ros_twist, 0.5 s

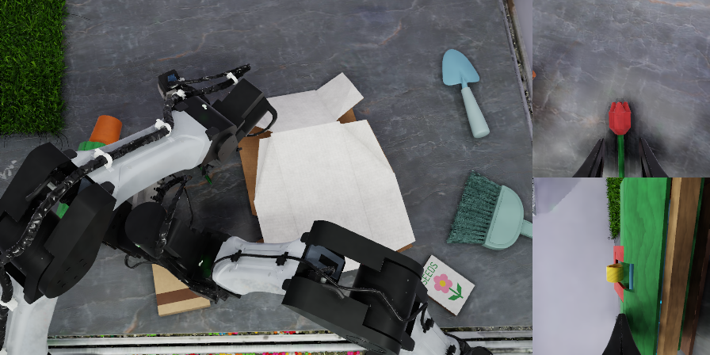R 240 229 81, 42 86 -29, -6 -29 -95, 0. L 395 89 27, 47 34 -81, 50 -86 -6, 33. Camera 0 -2 850, 36 -6 -93, -2 -100 5

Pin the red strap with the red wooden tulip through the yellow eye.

right_twist: {linear: {x: 0.000, y: -0.001, z: 0.000}, angular: {x: 0.00, y: 0.00, z: 0.00}}
right_gripper: {position: 0.000}
left_twist: {linear: {x: 0.000, y: 0.000, z: -0.019}, angular: {x: -0.01, y: -0.01, z: 0.00}}
left_gripper: {position: 0.034}
